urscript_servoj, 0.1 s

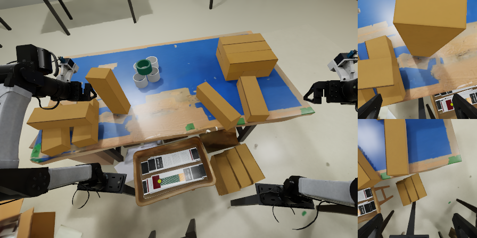R joints -12 77 98 -84 -5 -11, 278 -442 308, 47 -1 -88, -1 -100 1, 95. L joints 11 72 87 -74 4 7, 281 438 285, 51 2 -86, 4 -100 0, 95. Camera -82 1 720, 52 8 -85, 7 -100 -5
servoj([-0.2099, 1.3483, 1.7173, -1.4616, -0.0892, -0.1868]) # right
rq_move(0) # right
servoj([0.1857, 1.2536, 1.5162, -1.2974, 0.0755, 0.1191]) # left
rq_move(0) # left

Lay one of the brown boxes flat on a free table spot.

servoj([0.1055, 1.0902, 1.2529, -0.9571, -0.0308, -0.0294]) # left
